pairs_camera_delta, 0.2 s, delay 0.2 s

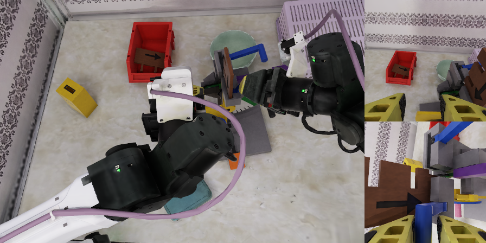R 125 -61 637, -68 -16 72, 69 18 70, 20. L -5 -51 579, 2 -73 69, 99 -7 -10, 32. Camera 853, -13 -40 -91

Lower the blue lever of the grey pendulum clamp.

R: position x=+30 y=+15 z=+11 rotation rx=-1.4 ry=+0.9 rz=-0.6 grip=+6 | L: position x=+38 y=+4 z=-3 rotation rx=-1.4 ry=-3.7 rz=-5.7
